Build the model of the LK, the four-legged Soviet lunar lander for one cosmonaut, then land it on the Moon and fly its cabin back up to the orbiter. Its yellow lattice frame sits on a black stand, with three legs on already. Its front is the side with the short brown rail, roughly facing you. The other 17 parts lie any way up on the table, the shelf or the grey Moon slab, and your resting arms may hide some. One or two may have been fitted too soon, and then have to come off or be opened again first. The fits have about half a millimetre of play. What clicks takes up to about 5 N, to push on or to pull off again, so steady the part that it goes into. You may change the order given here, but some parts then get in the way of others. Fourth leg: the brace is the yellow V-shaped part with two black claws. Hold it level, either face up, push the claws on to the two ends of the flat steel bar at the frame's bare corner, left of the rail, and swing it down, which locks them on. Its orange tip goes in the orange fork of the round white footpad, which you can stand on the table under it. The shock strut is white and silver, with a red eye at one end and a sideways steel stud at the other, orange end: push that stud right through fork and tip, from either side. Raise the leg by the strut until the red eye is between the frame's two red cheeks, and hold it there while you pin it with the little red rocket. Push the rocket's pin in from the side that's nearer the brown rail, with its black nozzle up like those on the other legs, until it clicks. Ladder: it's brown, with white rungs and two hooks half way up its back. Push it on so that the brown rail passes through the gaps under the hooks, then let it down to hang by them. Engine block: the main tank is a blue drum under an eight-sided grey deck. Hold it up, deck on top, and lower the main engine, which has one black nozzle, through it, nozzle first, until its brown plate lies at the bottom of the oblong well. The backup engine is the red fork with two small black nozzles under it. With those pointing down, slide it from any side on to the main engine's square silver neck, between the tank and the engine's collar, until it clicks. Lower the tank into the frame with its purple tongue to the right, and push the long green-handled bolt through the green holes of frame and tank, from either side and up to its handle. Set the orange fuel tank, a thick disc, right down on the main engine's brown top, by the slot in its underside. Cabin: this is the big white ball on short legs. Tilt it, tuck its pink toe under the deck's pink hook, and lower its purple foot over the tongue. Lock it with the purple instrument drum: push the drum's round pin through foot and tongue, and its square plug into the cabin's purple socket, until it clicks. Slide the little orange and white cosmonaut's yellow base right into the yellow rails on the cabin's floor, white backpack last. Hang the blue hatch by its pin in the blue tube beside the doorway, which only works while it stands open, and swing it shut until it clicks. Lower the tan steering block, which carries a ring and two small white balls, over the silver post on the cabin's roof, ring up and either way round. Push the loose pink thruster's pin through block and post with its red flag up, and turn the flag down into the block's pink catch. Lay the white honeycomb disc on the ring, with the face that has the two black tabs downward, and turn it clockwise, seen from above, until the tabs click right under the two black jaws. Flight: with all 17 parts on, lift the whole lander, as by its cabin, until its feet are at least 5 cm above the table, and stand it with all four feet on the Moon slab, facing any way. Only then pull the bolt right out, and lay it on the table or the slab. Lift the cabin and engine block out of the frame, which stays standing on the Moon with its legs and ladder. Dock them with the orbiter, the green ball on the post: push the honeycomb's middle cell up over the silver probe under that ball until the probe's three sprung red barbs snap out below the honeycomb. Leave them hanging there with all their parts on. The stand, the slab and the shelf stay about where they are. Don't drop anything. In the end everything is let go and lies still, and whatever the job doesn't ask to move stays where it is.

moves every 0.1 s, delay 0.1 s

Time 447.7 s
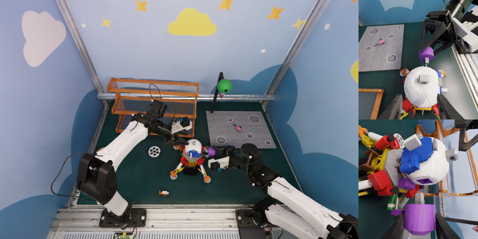C550 R543673343432539562499415553039 L514657349585553497495502400048

R501492507504503501490 L503499494497503496500
R502492507504503501490 L503499494497503496500
R501492507503503501490 L503499494497503496500
R501492507503503501490 L503500494497502497500
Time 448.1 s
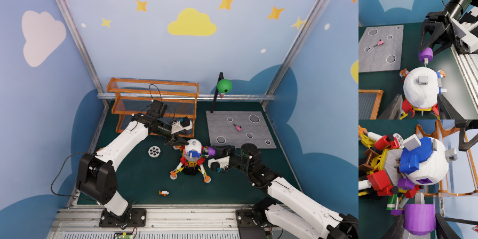C550 R543673343432539562499415553039 L515657348585553496495502400048

R501492507503503501490 L503500495498502497500
R501492507503503501490 L502500495498502497500
R502492507503503501490 L502500495497502497500
R501492506503503502490 L502500494497502497500
R501493505503502502490 L502500494497502497500
